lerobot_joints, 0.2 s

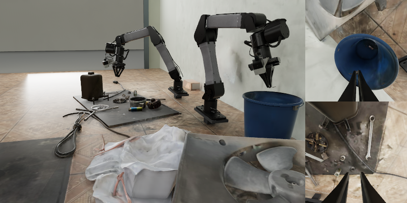R joints -25 119 105 -68 -6 -43, 399 -412 143, 16 5 -99, 32 -95 0, 28. L joints 111 72 72 -68 0 70, -105 502 235, -14 32 -94, 64 -69 -33, 6. Camera 506 1255 410, -20 -94 -27, -98 21 0
{"right_j1.pos": -25.2, "right_j2.pos": 118.8, "right_j3.pos": 104.7, "right_j4.pos": -68.3, "right_j5.pos": -6.0, "right_j6.pos": -43.3, "right_grip.pos": 30, "left_j1.pos": 111.4, "left_j2.pos": 72.4, "left_j3.pos": 71.7, "left_j4.pos": -68.0, "left_j5.pos": 0.0, "left_j6.pos": 69.6, "left_grip.pos": 6}

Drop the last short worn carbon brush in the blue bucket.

{"right_j1.pos": -25.2, "right_j2.pos": 118.8, "right_j3.pos": 104.7, "right_j4.pos": -68.3, "right_j5.pos": -6.0, "right_j6.pos": -43.3, "right_grip.pos": 31, "left_j1.pos": 111.5, "left_j2.pos": 72.4, "left_j3.pos": 71.7, "left_j4.pos": -68.0, "left_j5.pos": 0.0, "left_j6.pos": 69.7, "left_grip.pos": 30}
